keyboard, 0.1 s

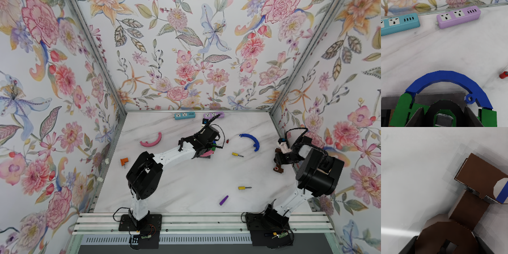R 549 874 457, -3 94 34, 99 -1 12, 54. L 79 734 527, 13 63 77, 99 -1 -16, 39. Camera 892, 0 77 63, 100 0 0

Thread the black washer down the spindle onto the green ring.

R> x41 L> x39
